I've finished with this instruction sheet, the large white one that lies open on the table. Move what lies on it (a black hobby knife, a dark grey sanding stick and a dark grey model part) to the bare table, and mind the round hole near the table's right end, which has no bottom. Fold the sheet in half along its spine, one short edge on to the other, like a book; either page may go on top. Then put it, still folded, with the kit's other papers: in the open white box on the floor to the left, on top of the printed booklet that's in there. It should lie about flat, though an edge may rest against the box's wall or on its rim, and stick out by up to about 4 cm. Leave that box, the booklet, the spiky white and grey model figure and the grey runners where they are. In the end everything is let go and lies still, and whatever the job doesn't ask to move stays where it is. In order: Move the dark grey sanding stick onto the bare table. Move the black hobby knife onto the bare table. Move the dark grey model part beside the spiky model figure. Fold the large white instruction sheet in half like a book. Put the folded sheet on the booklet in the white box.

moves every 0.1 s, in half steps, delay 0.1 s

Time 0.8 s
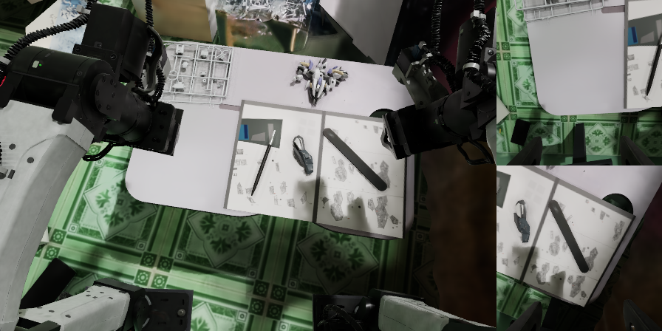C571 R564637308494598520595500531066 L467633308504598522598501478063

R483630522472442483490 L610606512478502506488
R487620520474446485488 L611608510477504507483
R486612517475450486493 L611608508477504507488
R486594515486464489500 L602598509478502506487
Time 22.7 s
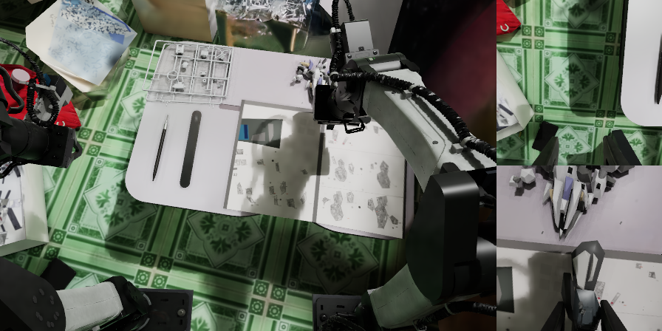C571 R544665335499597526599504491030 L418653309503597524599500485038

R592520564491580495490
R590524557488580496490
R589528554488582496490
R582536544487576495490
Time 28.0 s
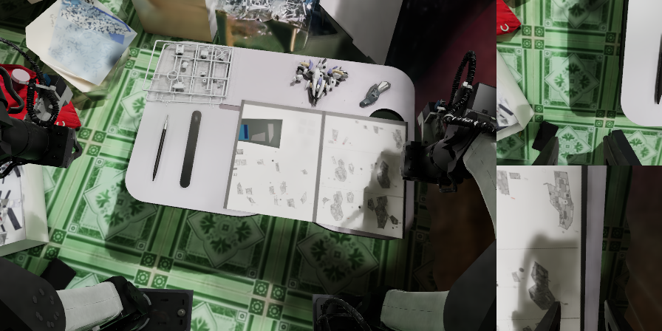C571 R583671304502599514599500485037 L418653309503597524599500485038

hold
hold
hold
R502506497
R503510492498502499500
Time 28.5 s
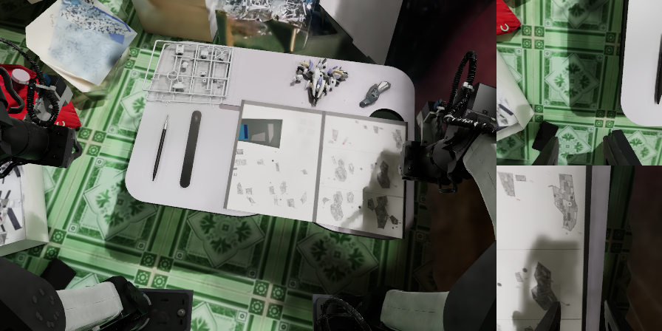C571 R583671305501599515599501486037 L418653309503597524599500485038

R503512492
R503514492
R505514494501504498500
R506514495
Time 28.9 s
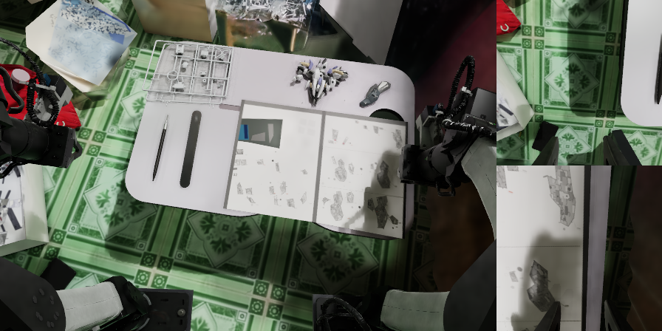C571 R583673303501599514599501485037 L418653309503597524599500485038

R506514499
R505514504
R503512502
R502516501
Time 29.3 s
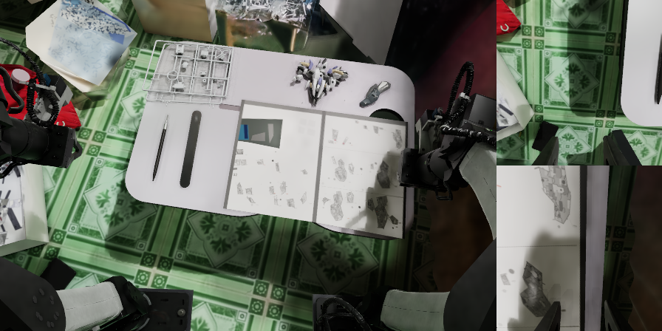C571 R583675303501599515599501485037 L418653309503597524599500485038

R502518501
R502522501
R502526501
R502528501
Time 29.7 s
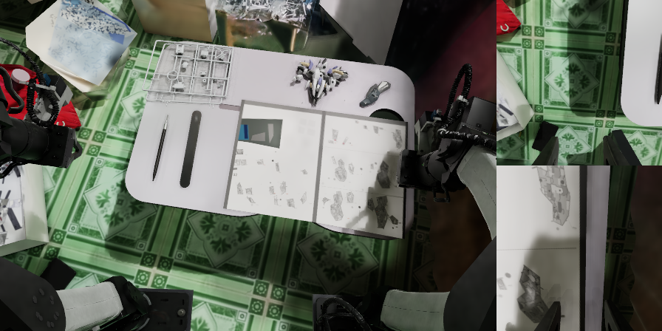C571 R583677303502599516599501485037 L418653309503597524599500485038

R502530501
R501534498494502501500
R500538497493502502500
R499538494493502502500
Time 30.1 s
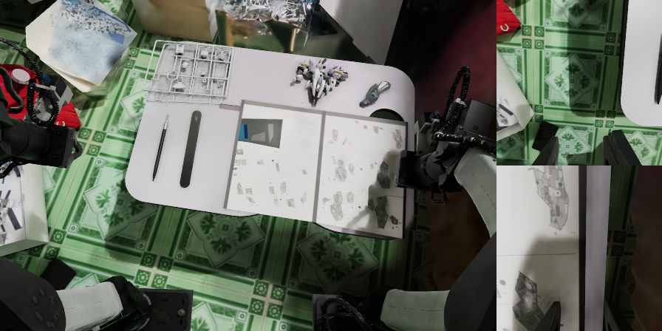C571 R584678303502598518599500485037 L418653309503597524599500485038

R500500500500500500500
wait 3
R500504500
R500506500
R500506500500500500462
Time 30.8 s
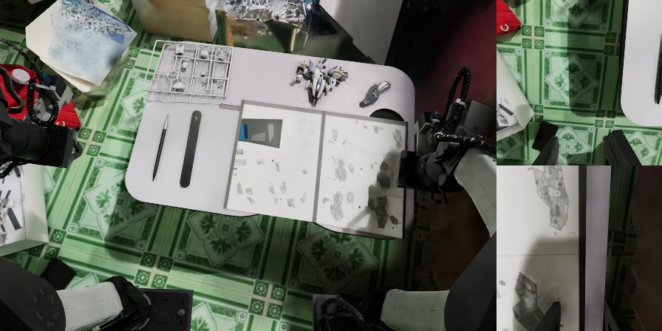C571 R584678303502598518599501484037 L418653309503597524599500485038

R500506500500500500462
R501504498498500499482
R504504498497500498492
R504504498497500498492
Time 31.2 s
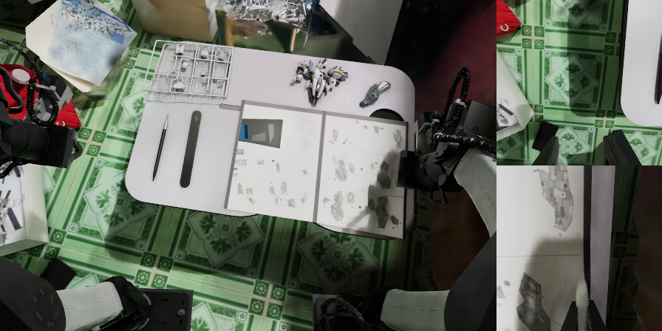C571 R583678304501598519599502485008 L418653309503597524599500485038

R504504498497500498492
R502486497
R501468498
R496438499
R490408503
R493418502
R492446497
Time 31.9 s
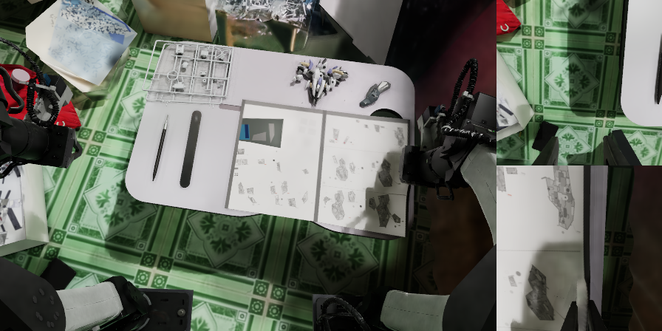C571 R583672305502598520599501485008 L418653309503597524599500485038

R491478488494502501492
R491488488493502499492
R493486492
R495486494
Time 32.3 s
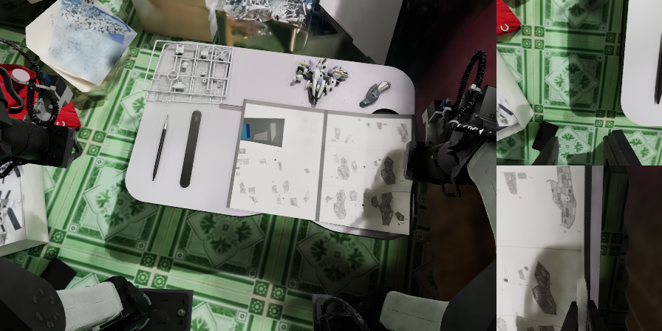C571 R583669304502598520599501485008 L418653309503597524599500485038

R497486498
R500486503
R502490504
R502494504
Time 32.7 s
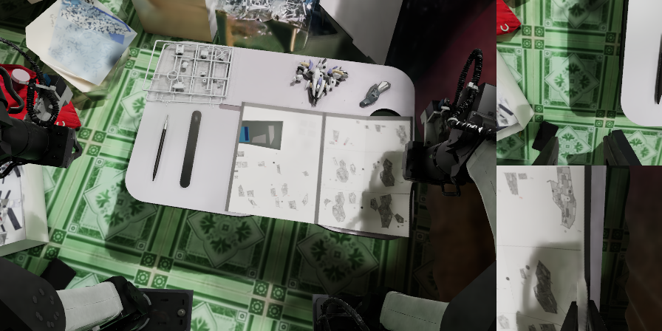C571 R582667304502598517599501485008 L418653309503597524599500485038

R503498502
R502498504
R502498504
R502500504
R502500504
R502500504
hold
R490476503
R482454504
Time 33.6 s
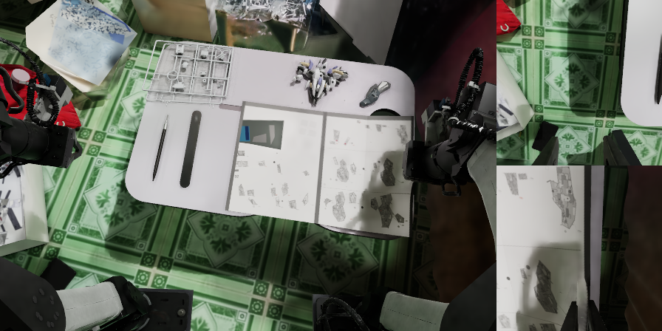C571 R582667304502598517599500484008 L418653309503597524599500485038

R461418505
R444400500
R424398494495502504492
R413408488491504505492
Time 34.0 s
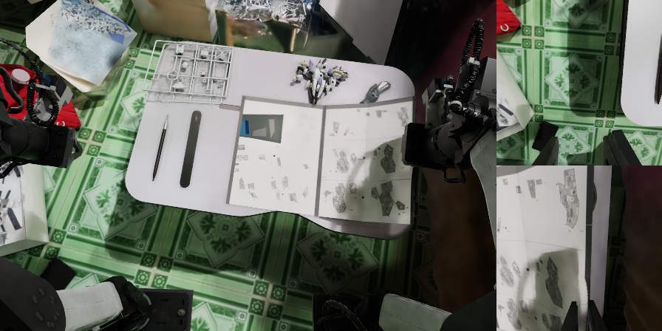C571 R576653308504597523599499487008 L418653309503597524599500485038

R401426484486506505492
R395438484485508503492
R390454488486510502492
R389470492484512501492
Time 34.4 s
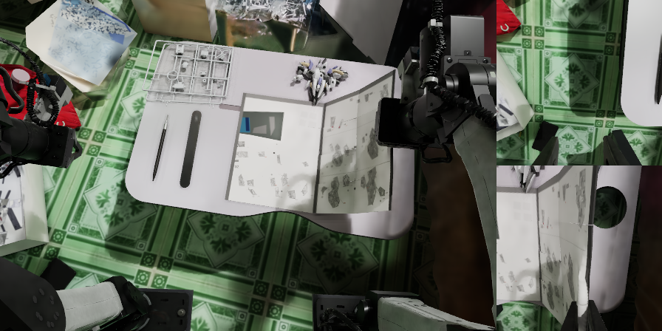C571 R559636310501597525600501490008 L418653309503597524599500485038

R387498498483514499492
R385512504481514498492
R386530510482516496492
R386538513487516495492
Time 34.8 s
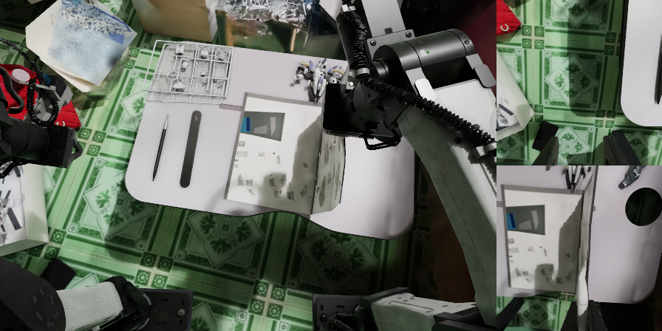C571 R537631312499597524600503491008 L418653309503597524599500485038

R391558514489514494492
R392570515489512494492
R398586520492512494492
R399596528495512496492
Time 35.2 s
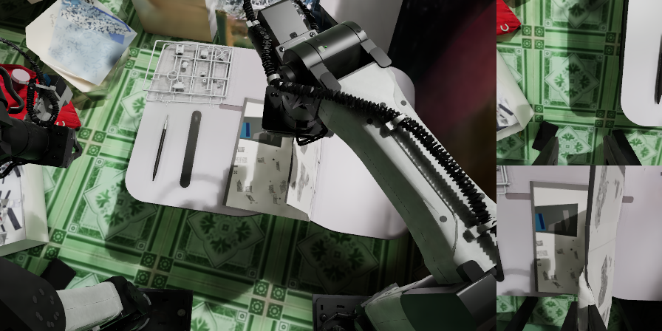C571 R517636313501598519599501489008 L418653309503597524599500485038

R407612531498510496492
R414620532500508497492
R428630530501506496492
R442638526501506496492
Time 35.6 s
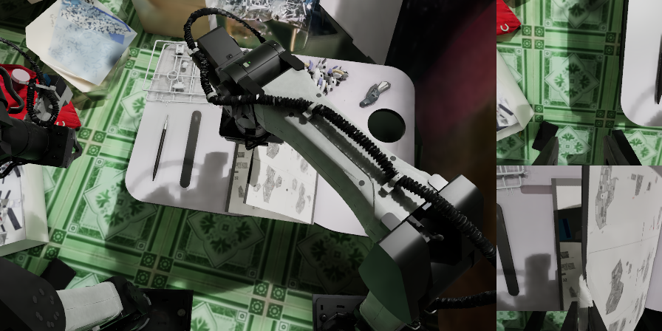C571 R502650315501598518599501486008 L418653309503597524599500485038

R462634519501504496492
R475628516499504494492
R487606513
R493590509
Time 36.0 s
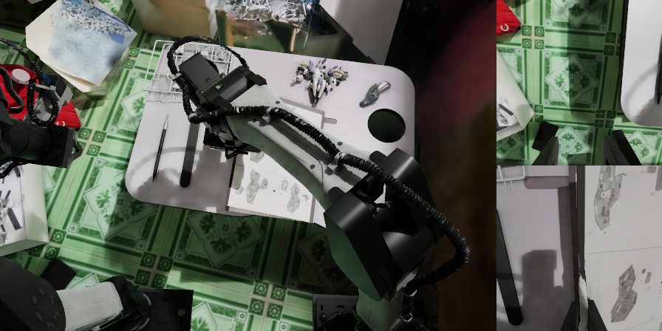C571 R495665318501598518599502485008 L418653309503597524599500485038

R500570503499502494492
R506556499498500493492
R508550496496500492492
R509546495496500492492
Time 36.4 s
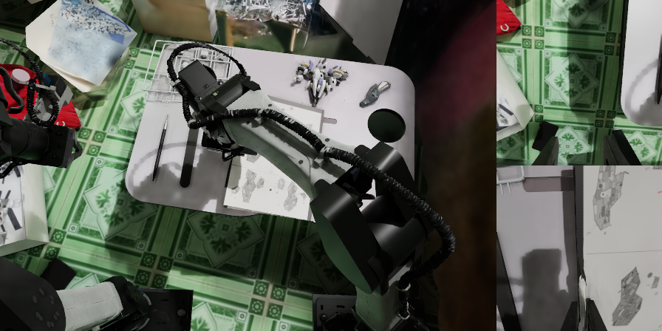C571 R494669319500598520599503484008 L418653309503597524599500485038

R511546493495500491492
R512548491495498491492
R512542491495498491492
R509530492495498494492
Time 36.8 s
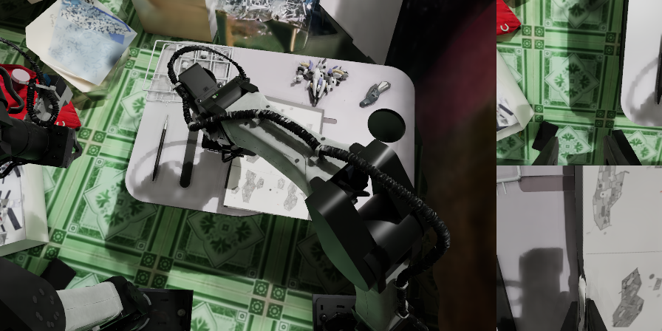C571 R494672319502598520599502484008 L418653309503597524599500485038

R505510496
hold
hold
hold
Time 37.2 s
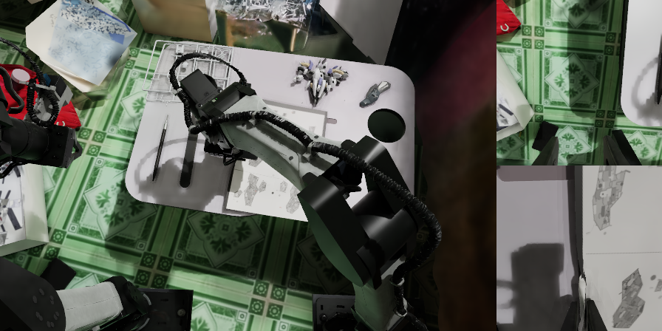C571 R495675318504598518599500484008 L418653309503597524599500485038

R500498500500500500522
R500498500500500500522
R500498500500500500517
hold
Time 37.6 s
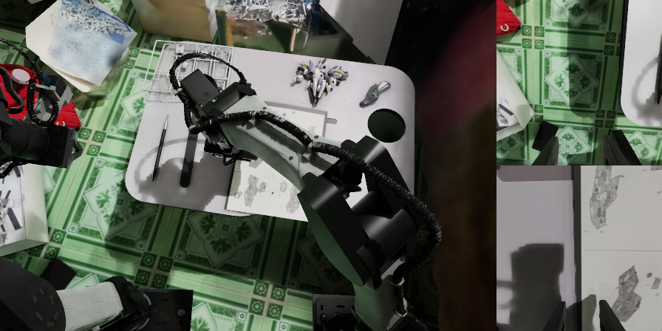C571 R495675318504598518599499484029 L418653309503597524599500485038

hold
hold
R500474500
R500450500
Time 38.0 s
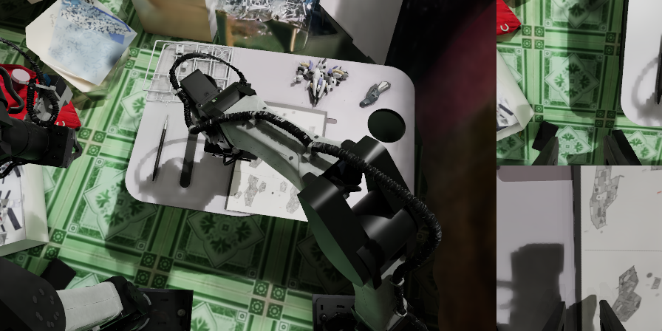C571 R495675318504598518599499484029 L418653309503597524599500485038

R519412495502498501500
R539376492
R586374478507494501506 L526502502
R622380471512492501506 L552506505
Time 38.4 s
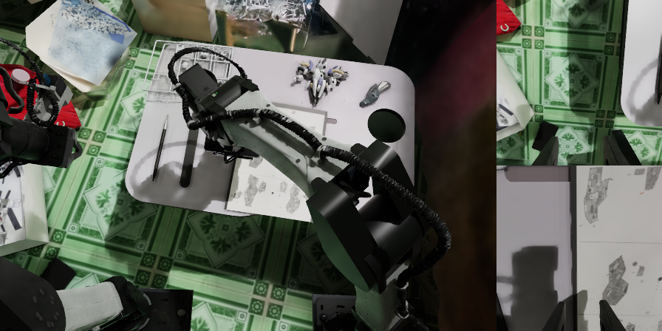C571 R496668317504598518599499485030 L418653309503597524599500485038

R654406462510492500507 L599512509
R663434457508492496500 L631510514
R654448458506488495506 L648506519506494502500
R649450459508484496500 L645506522508488503500
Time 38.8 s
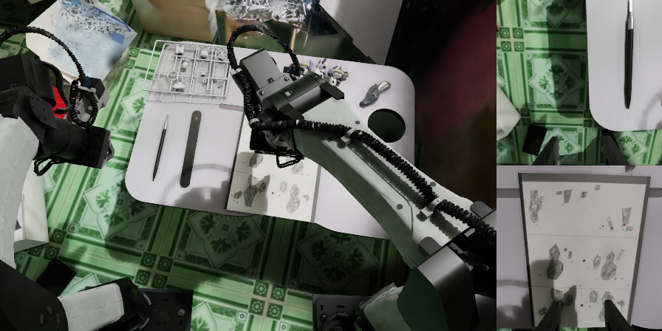C571 R519654313503597524599501486038 L435656310506598520598498479038

R642446461508482499506 L641508524508484503500
R636446459509482502500 L641510524507482501500
R614454457506480502505 L642514527507480501500
R596462458505478504500 L642522529504480501500
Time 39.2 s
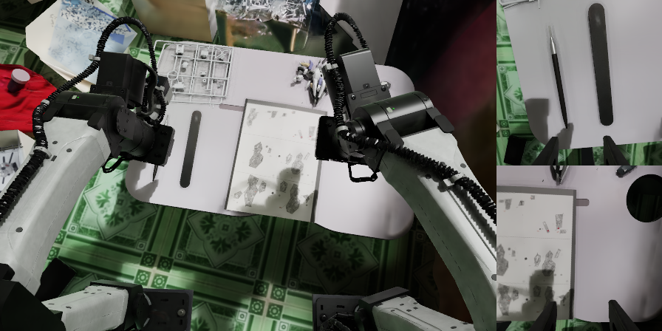C571 R545646308506595530599498487044 L462658311507597521597499475038

R571472461501478506500 L633526535506480502500
R554476466502480507500 L622520542510480500500
R532480472501480508500 L595526541513480500500
R518482476503484510500 L576534536511484499500
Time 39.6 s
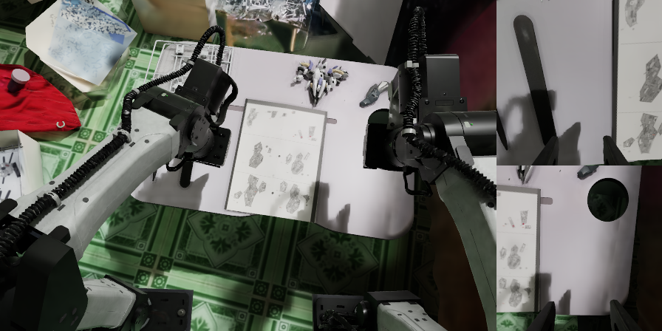C571 R560642304506595531600496491046 L484664312505598519597499477038

R501486483503486510500 L554532532510486500500
R491488488503490510500 L542526530510490500500
R487488490503492510500 L528510529511492499500
R487488490503494510500 L519498528511494499500
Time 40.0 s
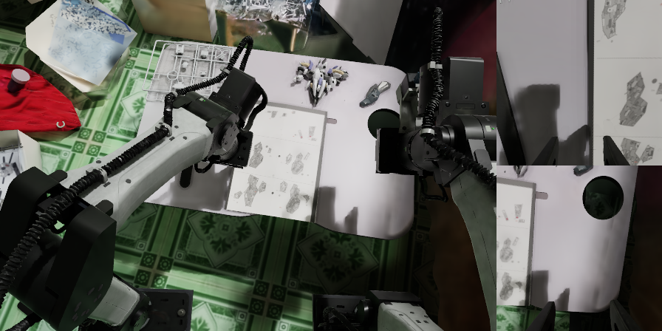C571 R562642303505595530600496496046 L491670314504598519598500481038

R489488491504496511500 L513492525511494499500
R489488491505498509500 L511494521508496499500
R492488494504498508500 L511494519507496501500
R494492495504498505500 L509494517507498501500
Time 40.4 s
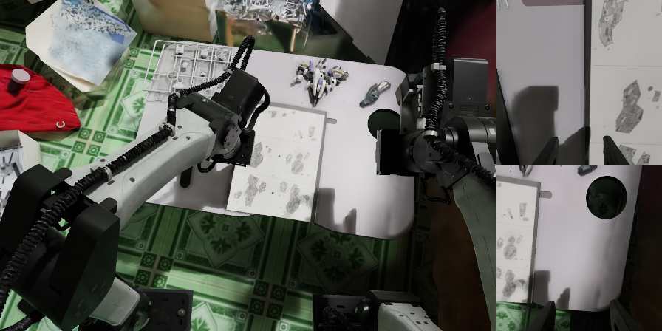C571 R562641302502595532600498497046 L492670315504598521599499483038

R497500498 L509496515506498502500
L505498509
L501500506
hold
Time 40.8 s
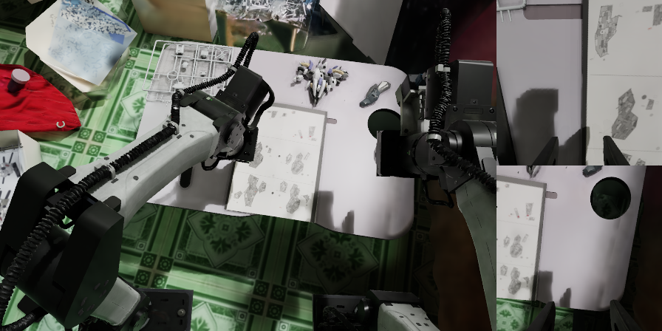C571 R561640302500595532600501498046 L494670317504597524599500484038

hold
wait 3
L501506498
L504512498
L504514498
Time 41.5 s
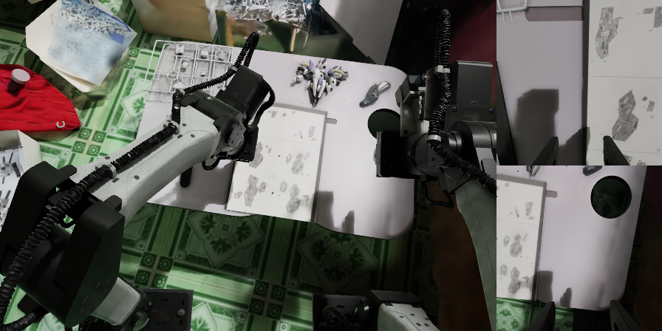C571 R561640301500595532600501498046 L494670317503597524599501484038

L505518496498502499500
L505520496
L505520494
L502524491
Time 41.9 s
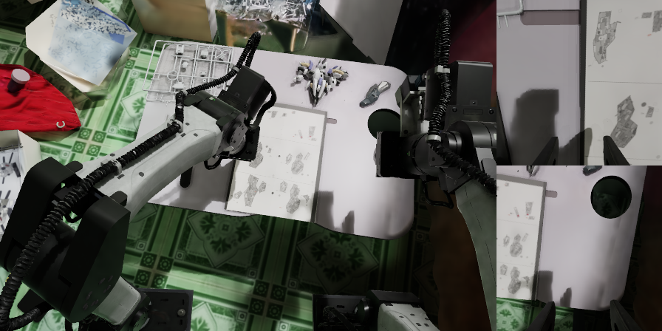C571 R561640301500595532600501498046 L494671318504597525599500484038

L501526488
L498526486
L495532484
L494534482
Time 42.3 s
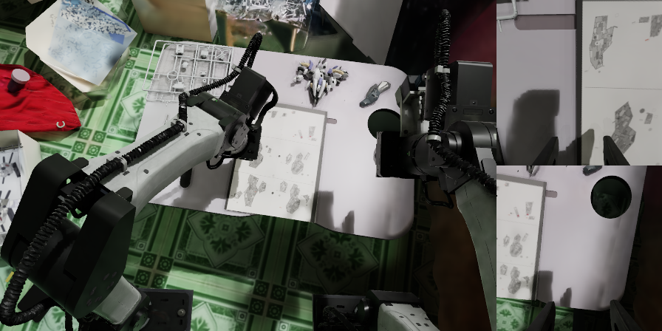C571 R561640301500595532600501498046 L495672319504596526599500484038

L495530484
L495530484
L495530484
L495528484
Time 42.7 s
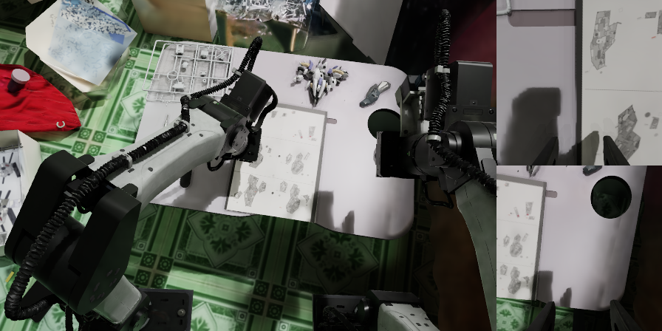C571 R561640301500595532600501498046 L495675319504597526599500484038

L494530482
L495530484
L494528482
L494530482
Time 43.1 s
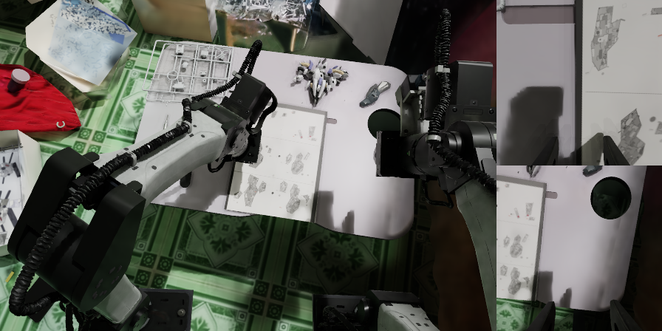C571 R561640302500595532600501498046 L495677319504597526599500484038

L494530482
L494528482
L494530482
L494536482
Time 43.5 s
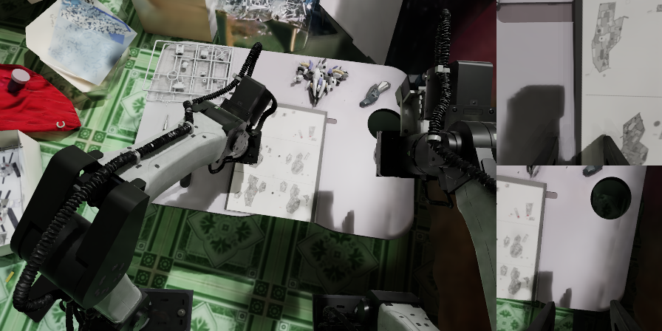C571 R561640302500595532600501498046 L496678319505596526599500484038

L500500500500500500500
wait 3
L498504499
L498504499
L498504499500500500462
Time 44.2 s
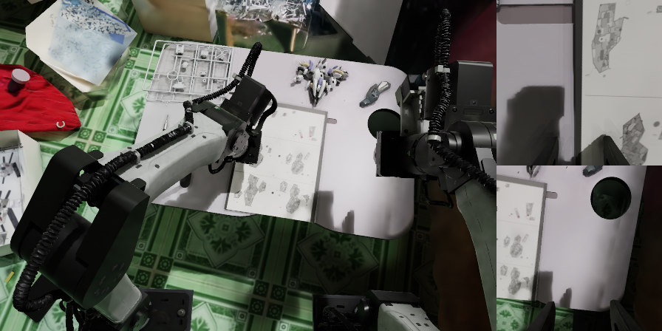C571 R561640302500595532600501498046 L496678319505596527599500484038

L498504499500500500462
L498506499499500502483
L496506495499500502492
L498506496499500502492
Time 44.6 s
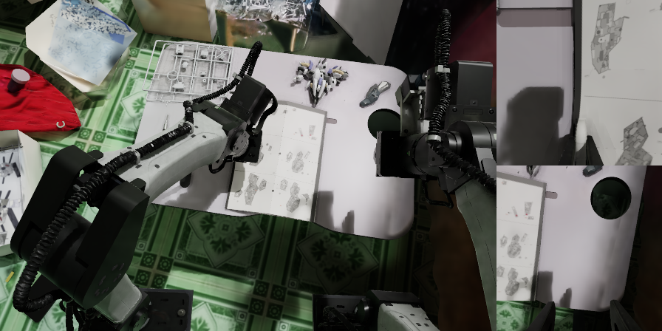C571 R561640302500595532600501498046 L496678320505596527599499484009

L498506496499500502492
L498488496
L498470496
L504440495
L511410496
L509418495
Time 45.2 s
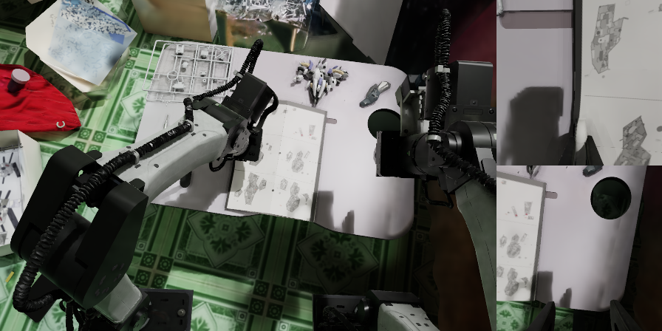C571 R561640302500595532600501498046 L496676320504596526599500484009

L505438491
L495458486
L496464489
L498462493
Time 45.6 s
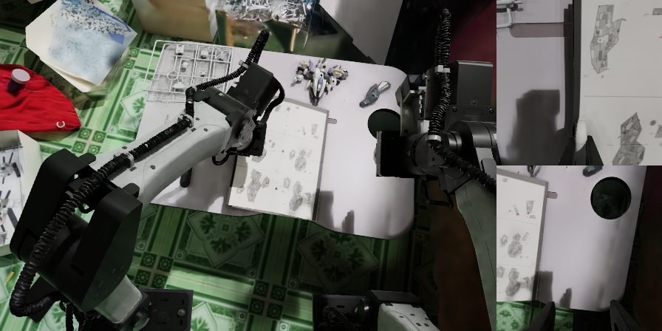C571 R561640302500595532600501498046 L497671320503597526599501484009

L499462494
L502464497
L503474500
L503488502
